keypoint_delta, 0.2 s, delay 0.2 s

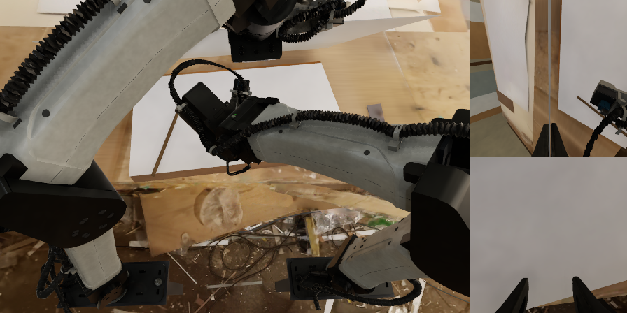R 10 515 313, 5 83 56, 99 2 -13, 45. L 27 279 363, -1 73 68, 9 68 -73, 3. Camera 617, 2 89 46, 100 -2 0

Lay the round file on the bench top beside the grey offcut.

R442497506521497506511493499 L500500500500496503501503497
